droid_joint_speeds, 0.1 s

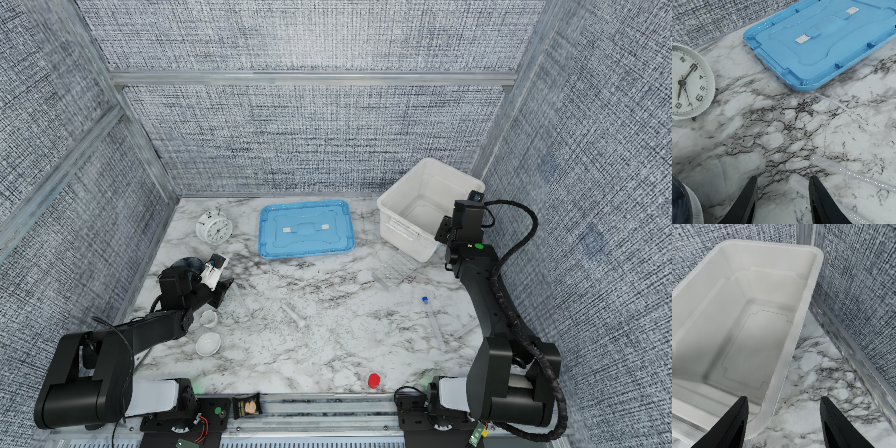R joints -7 78 61 -18 11 14, 401 -385 225, 77 -30 -57, -41 -91 -8, 51. L joints 5 78 20 22 21 27, 340 271 72, 79 -29 -53, -45 -87 -20, 39. Camera -131 -53 877, 64 -1 -77, -1 -100 0

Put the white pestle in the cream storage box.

[-0.06, 0.61, 0.70, -0.27, 0.16, 0.16, 0.46, 0.00, -0.04, 0.12, -0.33, 0.22, 0.31, 0.60]
